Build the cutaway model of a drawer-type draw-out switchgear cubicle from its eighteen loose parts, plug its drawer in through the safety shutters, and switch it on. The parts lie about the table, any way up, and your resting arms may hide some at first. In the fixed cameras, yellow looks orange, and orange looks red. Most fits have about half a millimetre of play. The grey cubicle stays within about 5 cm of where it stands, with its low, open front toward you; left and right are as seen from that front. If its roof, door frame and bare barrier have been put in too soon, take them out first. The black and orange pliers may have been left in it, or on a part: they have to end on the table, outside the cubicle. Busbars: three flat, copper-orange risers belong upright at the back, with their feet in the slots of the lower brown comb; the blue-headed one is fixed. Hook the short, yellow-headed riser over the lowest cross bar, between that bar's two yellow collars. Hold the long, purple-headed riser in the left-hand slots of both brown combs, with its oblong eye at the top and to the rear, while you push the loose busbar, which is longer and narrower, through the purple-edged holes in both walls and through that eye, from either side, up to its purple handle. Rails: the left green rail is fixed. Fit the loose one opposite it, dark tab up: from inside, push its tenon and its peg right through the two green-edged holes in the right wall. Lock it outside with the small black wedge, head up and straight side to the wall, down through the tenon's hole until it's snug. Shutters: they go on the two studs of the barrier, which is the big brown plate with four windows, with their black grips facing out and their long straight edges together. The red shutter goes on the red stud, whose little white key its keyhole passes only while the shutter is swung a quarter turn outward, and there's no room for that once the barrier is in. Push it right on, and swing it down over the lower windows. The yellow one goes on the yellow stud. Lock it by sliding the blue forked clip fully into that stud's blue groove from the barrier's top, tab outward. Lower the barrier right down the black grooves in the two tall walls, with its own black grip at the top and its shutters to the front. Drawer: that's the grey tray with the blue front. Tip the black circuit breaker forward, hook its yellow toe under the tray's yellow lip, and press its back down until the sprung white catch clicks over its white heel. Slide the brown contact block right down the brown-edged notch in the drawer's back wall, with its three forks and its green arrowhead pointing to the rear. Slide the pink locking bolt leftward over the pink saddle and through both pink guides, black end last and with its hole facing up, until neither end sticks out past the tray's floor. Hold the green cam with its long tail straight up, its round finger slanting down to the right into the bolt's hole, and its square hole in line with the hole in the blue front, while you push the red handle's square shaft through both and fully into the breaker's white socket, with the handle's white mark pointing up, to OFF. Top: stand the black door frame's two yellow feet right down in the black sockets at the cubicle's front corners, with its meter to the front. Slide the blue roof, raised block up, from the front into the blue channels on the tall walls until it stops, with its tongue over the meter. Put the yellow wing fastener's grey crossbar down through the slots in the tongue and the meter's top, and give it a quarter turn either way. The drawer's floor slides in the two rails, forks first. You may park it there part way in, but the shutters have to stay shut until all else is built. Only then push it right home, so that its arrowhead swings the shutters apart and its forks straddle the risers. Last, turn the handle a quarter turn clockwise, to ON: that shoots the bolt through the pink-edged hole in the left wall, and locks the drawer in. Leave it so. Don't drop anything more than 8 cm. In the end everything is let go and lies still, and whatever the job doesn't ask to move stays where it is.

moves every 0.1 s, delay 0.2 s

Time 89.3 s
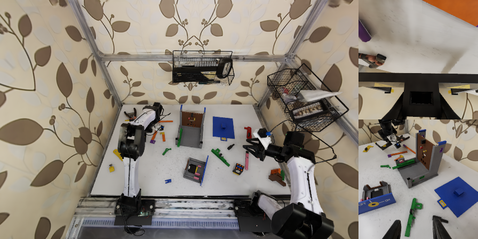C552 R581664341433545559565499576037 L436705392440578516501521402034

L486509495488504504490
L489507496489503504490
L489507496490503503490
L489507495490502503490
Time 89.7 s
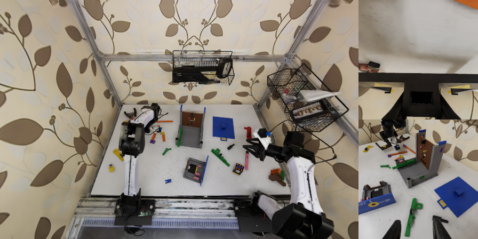C552 R581664341433545559565499576037 L432709393439578512497513401034

L489507494490502503490
L489507494491502503490
L492505494492501503490
L493503493493501503490
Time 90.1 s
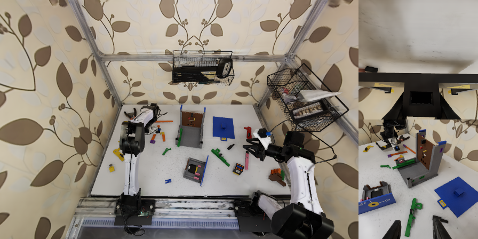C552 R581664341433545559565499576037 L430711393439579510494508400034

L495502494494500503490
L495501493494500502490
L495501493495500502490
L495501493495499502490
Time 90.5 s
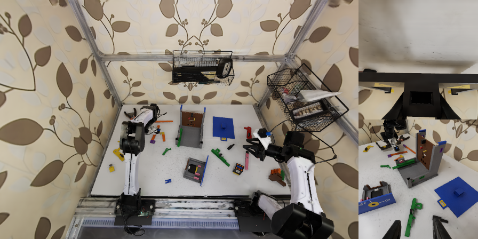C552 R581664341433545559565499576037 L430712393438578509493506400034

L495501494495499502490
L496501495496499502490
L498500497
L500499498
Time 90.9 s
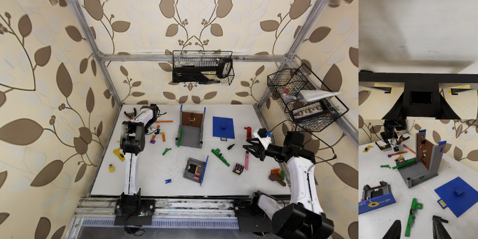C552 R581664341433545559565499576037 L429712392437578506494502400034

L500500499
L501500501
L502499502502499499490
L503498502
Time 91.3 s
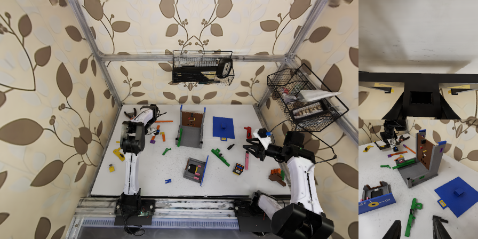C552 R581664341433545559565499576037 L428712391437577504494501400034

L504498503502499498490
L504497503502499498490
L504498502502499498490
L504500501
L504501500
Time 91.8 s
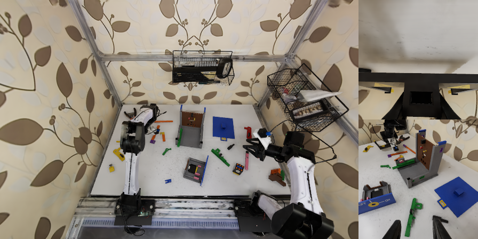C552 R581664341433545559565499576037 L429711392437577505494502400034

L504501500
L504501500
L503501500
L502501500
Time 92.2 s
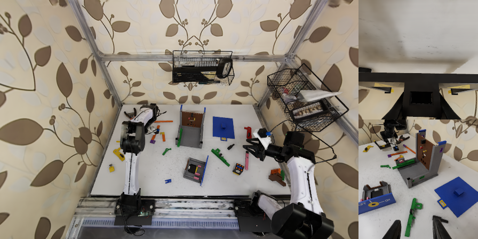C552 R581664341433545559565499576037 L428711392437577505495503400034

L502501500
L502501500
hold
hold
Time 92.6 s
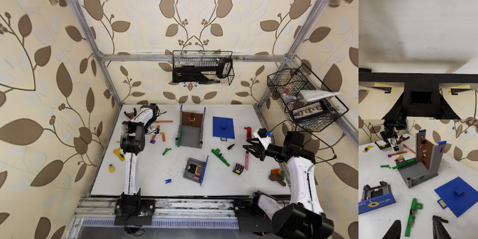C552 R581664341433545559565499576037 L429711392438578505495503400034

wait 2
L501502501
L501505501
L501505501
L501508500499500500490
L502511499
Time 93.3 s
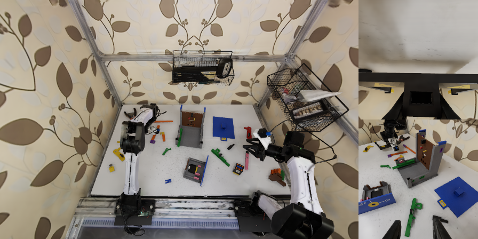C552 R581664341433545559565499576037 L429712392438578505496503400034

L501511499
L502514499
L502515499
L502514499
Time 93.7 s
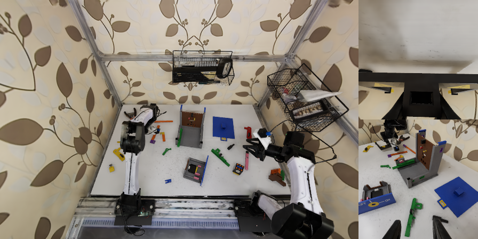C552 R581664341433545559565499576037 L429712393438578505496504400034

L502515498
L502516498
L502514498
L502514499
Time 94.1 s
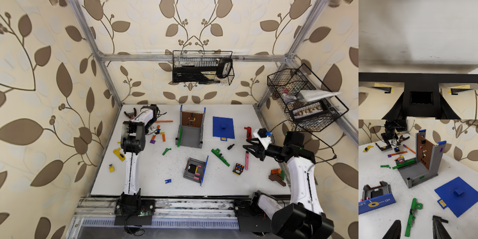C552 R581664341433545559565499576037 L429714393438578505496503400034

L502515499
L502514499
L502512498
L502510499
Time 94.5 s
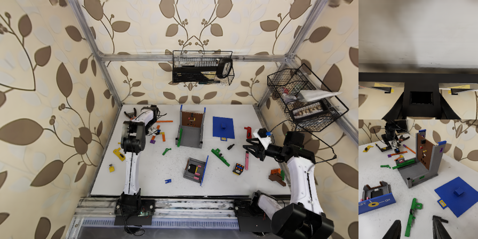C552 R581664341433545559565499576037 L429716393438578505496503400034

L502508498
L502508498
L502508498
L502507498
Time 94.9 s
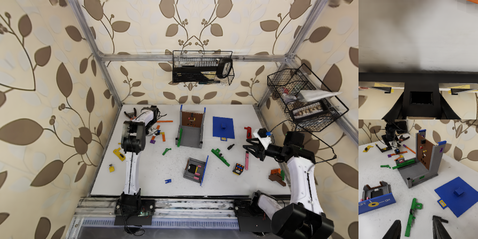C552 R581664341433545559565499576037 L429717393438578505496503400034

L501506499
L501505499
L501505499
L500500500500500500490
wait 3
L500500500500500500514
L500500500500500500512
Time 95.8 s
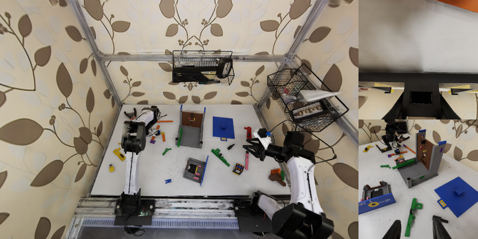C552 R581664341433545559565499576037 L429717393438578505496503400034

L500500500500500500508
hold
hold
hold
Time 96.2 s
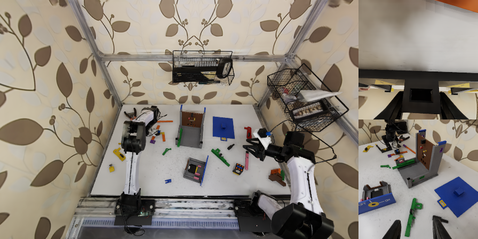C552 R581664341433545559565499576037 L429717393438578505496503400045

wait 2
L502495502
L504490504501500500500
L508483503
L511477503502500500500
L514474499
L514473496500499500500
L509477496
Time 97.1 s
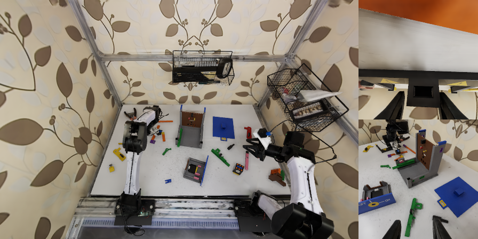C552 R581664341433545559565499576037 L433715393438578506495504400045

L503479498
L498484498
L497487498
L497488499
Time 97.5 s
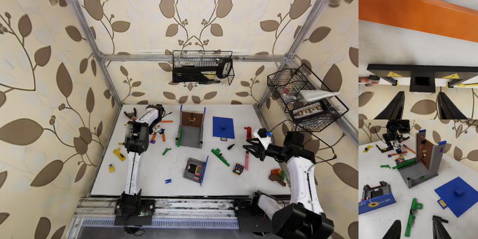C552 R581664341433545559565499576037 L437713392438578505495503400045

L497488500
L498489501
L499490501
L499492501
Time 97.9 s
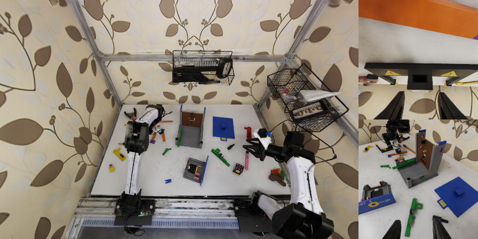C552 R581664341433545559565499576037 L436712392437578505495502400045

L500494500
L500495501
L500495501
L500495501
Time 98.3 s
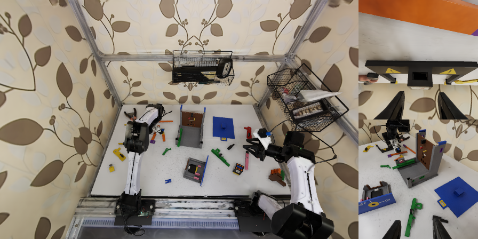C552 R581664341433545559565499576037 L437711392438578504495502400045

L500495501
L500496501
L499497501
hold
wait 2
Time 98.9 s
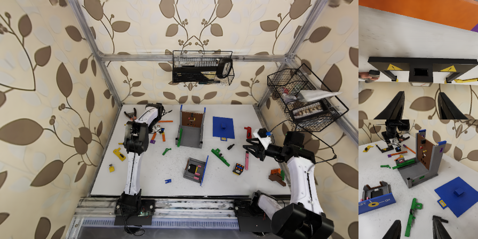C552 R581664341433545559565499576037 L437710392438578505495503400045

L502496505502500500500
L504490510504500499500
L511473522510499498500
L516461530515498497500
L520452532518498497500
L522454527517498497500
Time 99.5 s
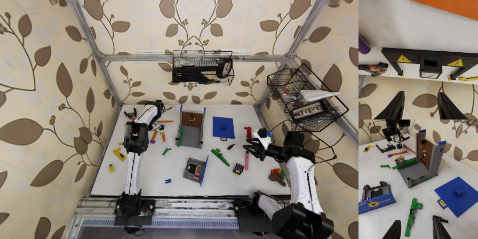C552 R581664341433545559565499576037 L438700399440578514497515401045

L522468517512498497500
L518481510509498497500
L514493506506498498500
L513496506506498498500
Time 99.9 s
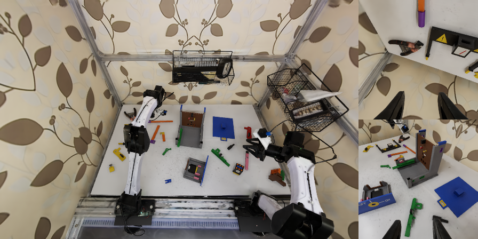C552 R581664341433545559565499576037 L443678407443576532500539408045

L519481511514498495500
L525469514520498493500
L533469518524497491500
L539469521527496489500
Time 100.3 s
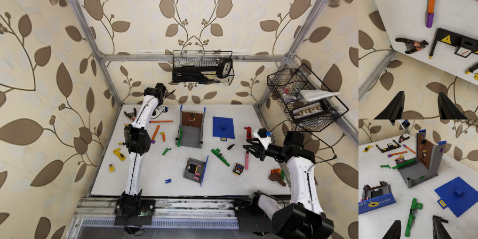C552 R581664341433545559565499576037 L446675407445575536503545410045

L543475524527496487500
L545480525526495487500
L545482523526495485495
L545482522528494484495
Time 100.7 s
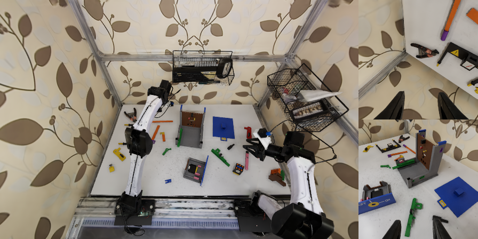C552 R581664341433545559565499576037 L457667410450571550510562422045

L544484519527495483500
L543482517528495482500
L543478515528495480500
L543477514529495479500
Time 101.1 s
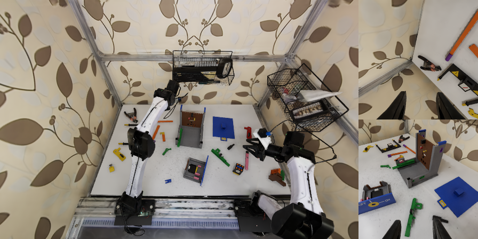C552 R581664341433545559565499576037 L470664412458566562521573436040

L543476511528495478500
L542477509528495477500
L541476506527495476500
L539475504527495475500
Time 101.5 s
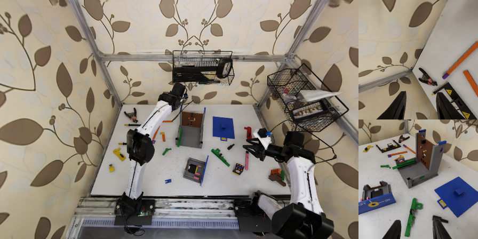C552 R581664341433545559565499576037 L481660411468559574537580452040

L537474501526496474500
L536473499526496474500
L535473496525496473500
L534472494524497472500
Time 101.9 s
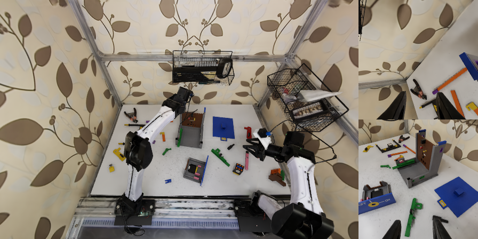C552 R581664341433545559565499576037 L490657408477551583553578466040

L532473491523497472495
L530473489523497471495
L528473487522498471500
L526474485521498470500
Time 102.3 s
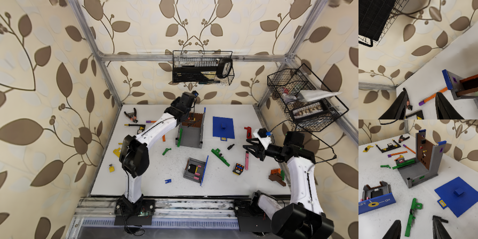C552 R581664341433545559565499576037 L499653402487542590570568478036

L523473483520499469500
L522473481519499469500
L521478480519500468500
L521483480518500468500
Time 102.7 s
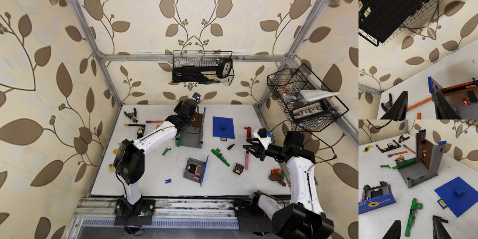C552 R581664341433545559565499576037 L505651394497532595584552485036

L520501486516500472500
L519513493514500475500
L518523497513500477500
L515528496512500478500
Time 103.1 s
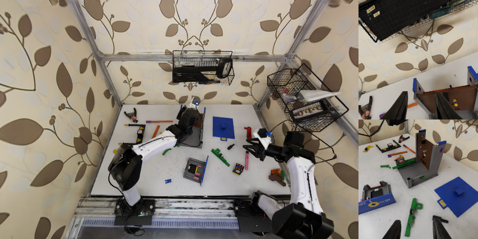C552 R581664341433545559565499576037 L510654388505522597593533488036

L514535493511500480500
L512539490510501481500
L509523494509500484500
L505519492510500483500
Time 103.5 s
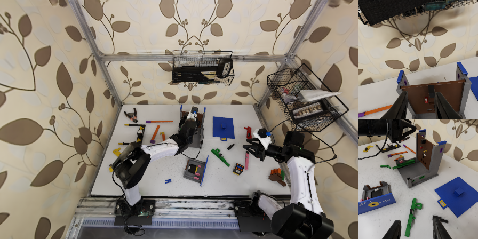C552 R581664341433545559565499576037 L512667385509515598597520488036

L503516490510501483500
L501522487509501484500
L502524487507501486500
L502515491507501488500
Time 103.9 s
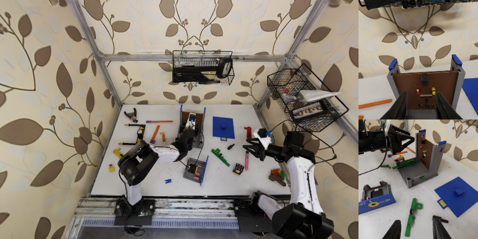C552 R581664341433545559565499576037 L512675382511509599599509488036

L503505499506501490500
L503500505505500493500
L503501509504500495500
L505502510503500496500
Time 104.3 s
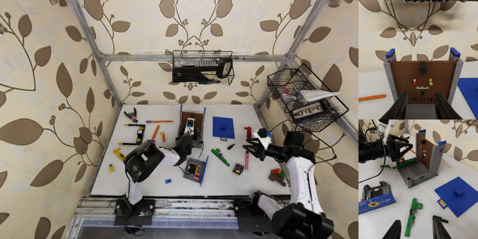C552 R581664341433545559565499576037 L512678381513505599599503487036

L505502511503500497500
L504501511503501497500
L505503511502501498500
L505504509502501498500
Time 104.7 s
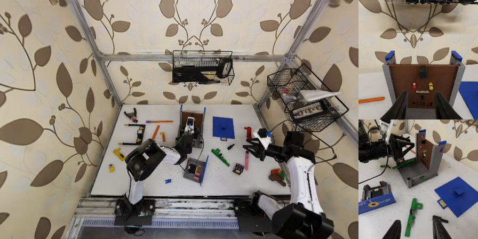C552 R581664341433545559565499576037 L512677383512504599599502488036

L505506506
L505508503
L505508502
L504507502
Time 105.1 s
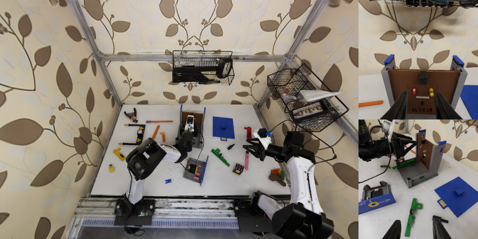C552 R581664341433545559565499576037 L513677385512503599599501488036

L504507502
L503505501
L502500501
L501496500502500498500
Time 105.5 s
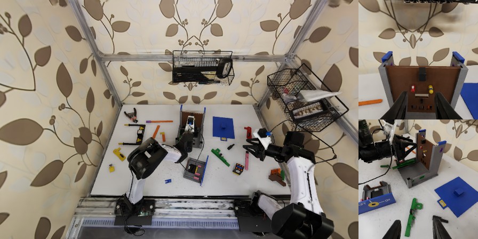C552 R581664341433545559565499576037 L513680386512504599599502488036

L501496500
hold
hold
hold
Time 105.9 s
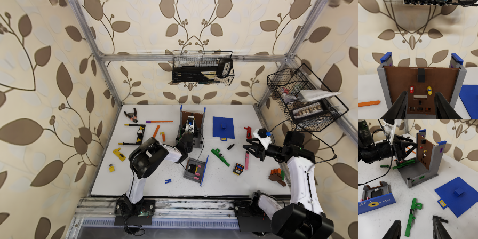C552 R581664341433545559565499576037 L514678386513502599599500487036

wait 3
L501501508
L501502515
L502502520
L501504520499501502500
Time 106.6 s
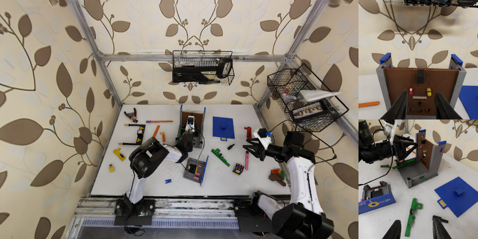C552 R581664341433545559565499576037 L514678387512501599599499488036

L502506517498501503500
L503506513498502503500
L504506511498502503500
L503506510498502503500
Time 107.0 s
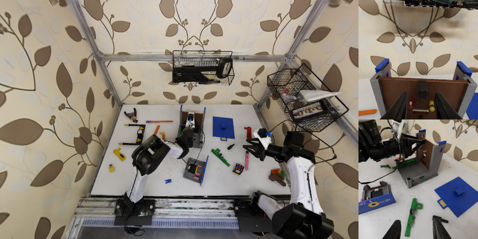C552 R581664341433545559565499576037 L515678393512500599599499488036

L502505510498501503500
L501505509498501503500
L501505507498501502500
L501506506498501502500
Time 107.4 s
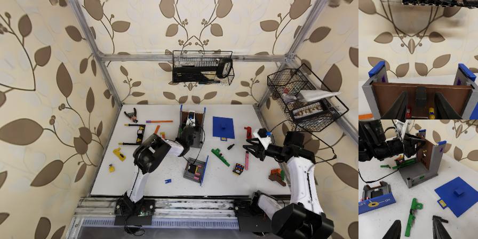C552 R581664341433545559565499576037 L515678396512500599599499488036

L501506504498501502500
L500505503498501502500
L500505502498501502464
L500504502499501502464
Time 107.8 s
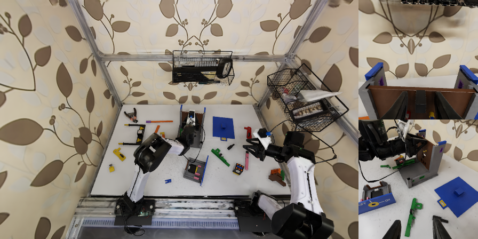C552 R581664341433545559565499576037 L516678397512500599599499488036

L500504502499501502486
L500504501499501502489
L500504501499501502489
L500504501499501502489
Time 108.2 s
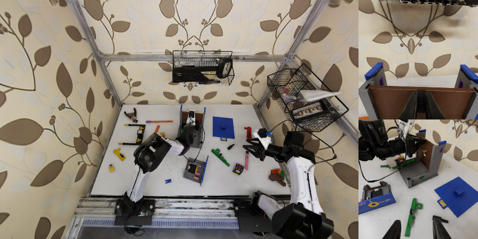C552 R581664341433545559565499576037 L516678398513501599599500487012

L500503501
L500504501
L500504501
L500503501
L500503501
L500504501
L500504501
L500503501
L499501501499499501490
L497499500500499500490
L497499501
L497499501
L497499501
L497499501
L497499501
L497499501
L497499501
L497499501
L497499501
L497499501
L497497500
L496496500501498499490
L496496500
L496496500
L496496500
L496496500
L496496500
L496496500
L496496500
L496496500
L496496500
L496496500
L496495499
L495494499501497499490
L495494499501497499490
L495494499501497499490
L496494499
L496494499501498499490
L496494499
L496494499501498499490
L496494499501498499490
L496494499501497499490
L496494499501497499490
L496494499501498499490
L496494499
L496494499
L496494499
L496494499
L496495499
L496495499
L497495499
L497495499
L497495499
L497495499
L497496499
L496499500
L496502500499498500490
L495505501499498501490
L495507501498498502490
L495507501498498502490
L495507501498498502490
L495507501498498502490
L495507501498498501490
L495507501498498501490
L495507501498498502490
L495507501498498502490
L495507501498498501490
L495507501498498502490
L495507501498498502490
L497504501498499501508
L498502501
L500499500498500499500
L502497500
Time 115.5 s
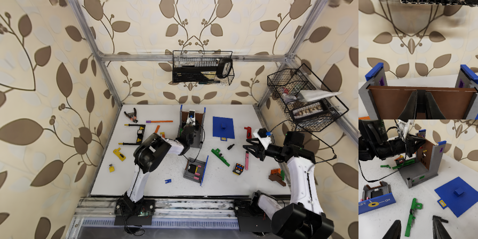C552 R581664341433545559565499576037 L515678397512501599599500488012

L504495500499501498500
L505492500499502497500
L505492501500502497500
L505492501498502497500
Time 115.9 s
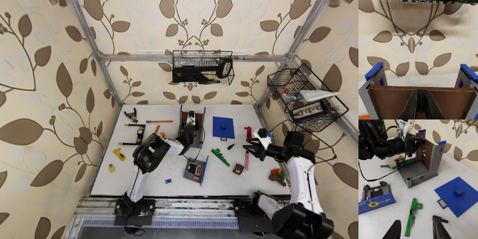C552 R581664341433545559565499576037 L515678397512503599599500488012

L506492501497503497500
L506492502495503498500
L506492502495503498500
L506492502495502498500
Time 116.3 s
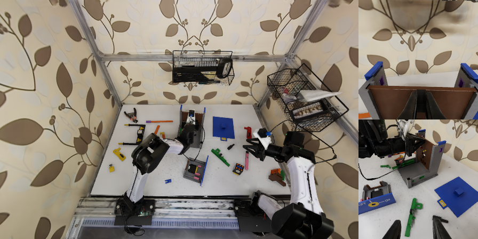C552 R581664341433545559565499576037 L515678397512507599599500488012

L505492503494502498500
L505490503495502497500
L505487503496502497500
L505485503498502496500
